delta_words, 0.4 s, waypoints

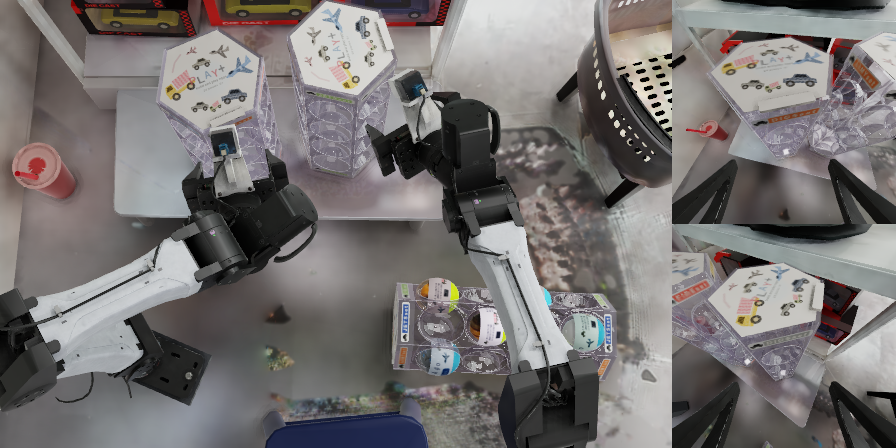R 91 1047 403, -44 56 70, 85 1 53, 95. L -145 1055 332, -18 55 82, 98 2 20, 95. Camera 1544, 0 97 23, 100 0 0

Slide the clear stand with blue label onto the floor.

R left 21 down 31 away 26 tipaway 0 L left 7 down 24 away 32 cw 1
